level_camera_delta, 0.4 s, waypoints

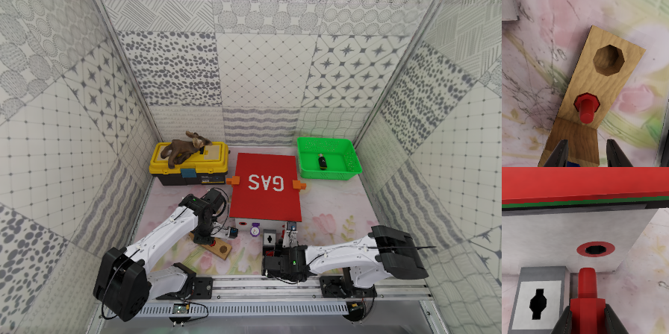R 151 806 282, 2 66 75, 100 5 -7, 25. L -147 790 287, 0 100 1, -11 1 -99, 34. Camera 886, 2 77 63, 100 -2 0

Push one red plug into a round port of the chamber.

R509498502502499494475 L500500500500500500499
